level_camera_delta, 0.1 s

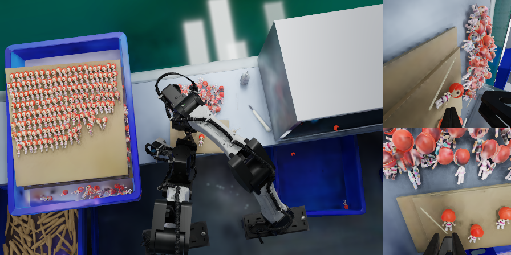R -7 1350 329, 1 100 6, 99 0 -13, 14. L -8 1378 292, 15 57 81, 9 -82 56, 0. Camera 1413, 0 97 23, 100 0 0

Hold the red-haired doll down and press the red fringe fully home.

R502506502499503499499 L501504503498500500500
